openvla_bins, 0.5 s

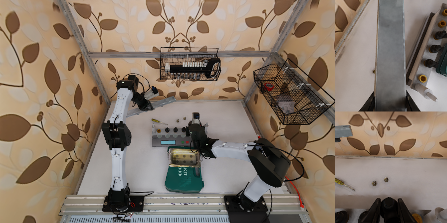R 151 67 879, -2 -52 86, 100 -3 0, 26. L -106 -29 908, 53 38 75, 42 66 -63, 38. Camera 879, -1 -67 -75

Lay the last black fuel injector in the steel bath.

126 130 127 123 128 129 0 128 128 128 128 128 128 0
